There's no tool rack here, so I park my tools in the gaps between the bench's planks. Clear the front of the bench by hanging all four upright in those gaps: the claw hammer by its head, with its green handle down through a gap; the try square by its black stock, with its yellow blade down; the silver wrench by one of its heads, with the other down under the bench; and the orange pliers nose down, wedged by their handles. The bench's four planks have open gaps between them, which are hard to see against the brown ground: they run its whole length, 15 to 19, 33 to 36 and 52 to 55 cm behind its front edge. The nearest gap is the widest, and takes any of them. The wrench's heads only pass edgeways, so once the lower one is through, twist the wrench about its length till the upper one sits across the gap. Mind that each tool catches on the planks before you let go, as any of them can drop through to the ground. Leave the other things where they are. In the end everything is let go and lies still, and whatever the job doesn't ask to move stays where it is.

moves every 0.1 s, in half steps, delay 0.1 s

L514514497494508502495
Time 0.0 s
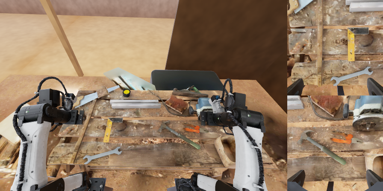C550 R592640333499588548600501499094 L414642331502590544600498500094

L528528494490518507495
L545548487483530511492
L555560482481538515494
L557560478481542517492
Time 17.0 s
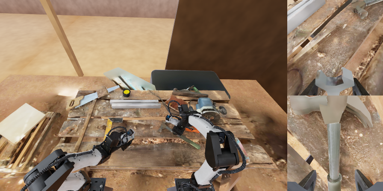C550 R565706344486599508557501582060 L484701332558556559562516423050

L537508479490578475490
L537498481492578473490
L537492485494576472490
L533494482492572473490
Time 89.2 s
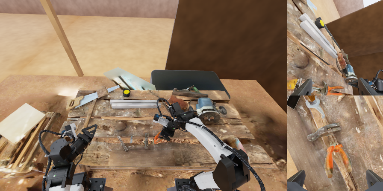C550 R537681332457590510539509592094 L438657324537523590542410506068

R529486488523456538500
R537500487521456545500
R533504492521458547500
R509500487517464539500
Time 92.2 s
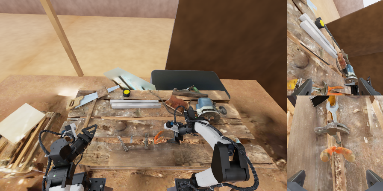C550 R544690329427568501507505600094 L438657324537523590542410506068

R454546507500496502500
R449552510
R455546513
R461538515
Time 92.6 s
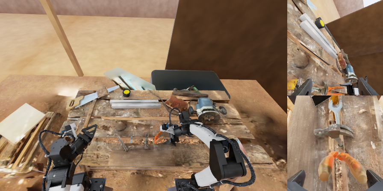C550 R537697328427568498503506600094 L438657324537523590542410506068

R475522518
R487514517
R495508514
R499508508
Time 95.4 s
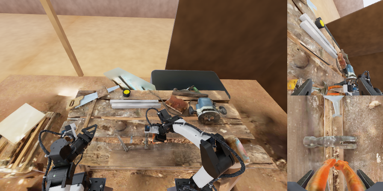C550 R524700330457590498501503600066 L438657324537523590542410506068

R492496503
R492502503
R494506502
R492506503
R494512502
R494516500
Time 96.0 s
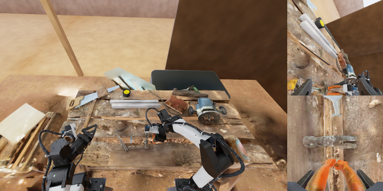C550 R524701330457590498502503600066 L438657324537523590542410506068

R494516500
R494516500
R494516500
R494516500
R494516500
R494514500
R494514500
R494514500
R494514500
R494514500
R494514500
R494514500
R494514500
R494514500
R498508500502500504530
R502502500502500504530
R502502500502500504525
hold
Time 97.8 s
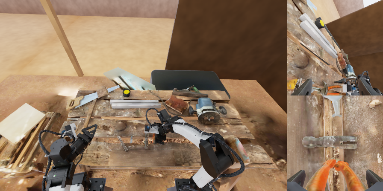C550 R524701330456590498502503600094 L438657324537523590542410506068

R504498500
R504498500
R506498500
R504498498
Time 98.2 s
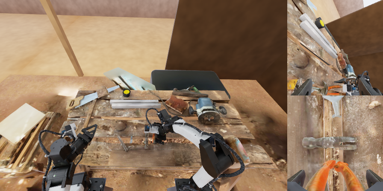C550 R523701330456590498502503600094 L438657324537523590542410506068

R502498498
R502496500
R500492504
R500492504
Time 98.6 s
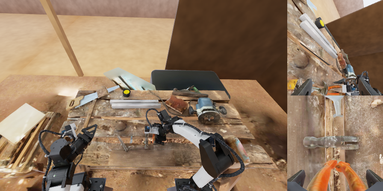C550 R524702329456590497501504600094 L438657324537523590542410506068

R500492502
R500492502
R500494504
R500496502
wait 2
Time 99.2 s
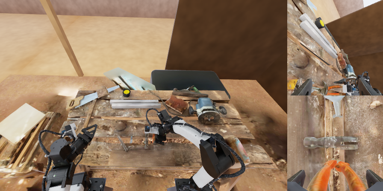C550 R524701329455590498501503600094 L438657324537523590542410506068

R512474503
R524450502
R534422503
R538406501
R542402493
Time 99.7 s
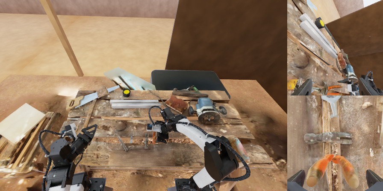C550 R527694332454589502503500600094 L438657324537523590542410506068

R545408485492496497500
R545418479490496495500
R542422477488494495500
R528450474488494495500
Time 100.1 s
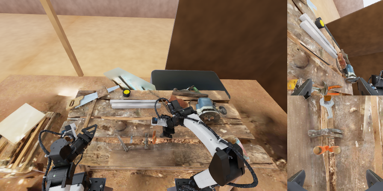C550 R533679334454589504503497600094 L438657324537523590542410506068

R516474473488496497500
R508494473488496497500
R505498480490498497500
R503496486494498498500
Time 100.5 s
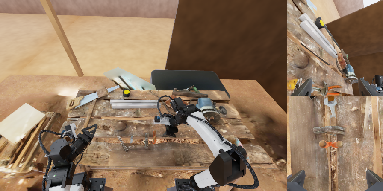C550 R536675332454589501502500600094 L438657324537523590542410506068

R501496488
R501496492
R500496496
R498496500
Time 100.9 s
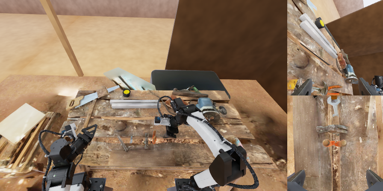C550 R536675331455589499501502600094 L438657324537523590542410506068

R498496502
hold
hold
hold
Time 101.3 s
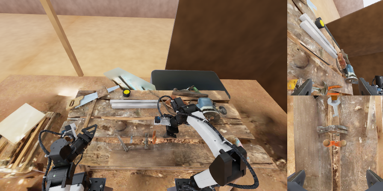C550 R536674331455589499501502600094 L438657324537523590542410506068

hold
hold
hold
hold
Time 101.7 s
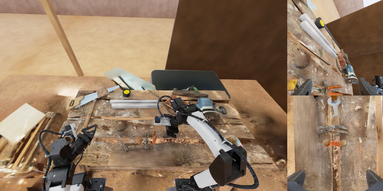C550 R536674331455589499501502600094 L438657324537523590542410506068

hold
hold
hold
hold
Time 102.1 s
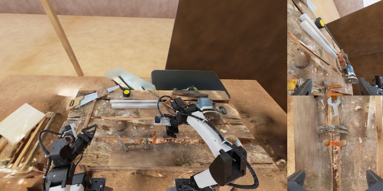C550 R536674331455589499501502600094 L438657324537523590542410506068

hold
hold
hold
hold
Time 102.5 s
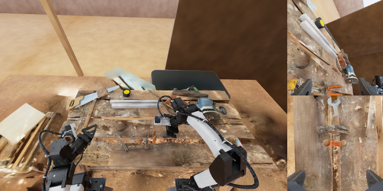C550 R536674331455589499501502600094 L438657324537523590542410506068

done
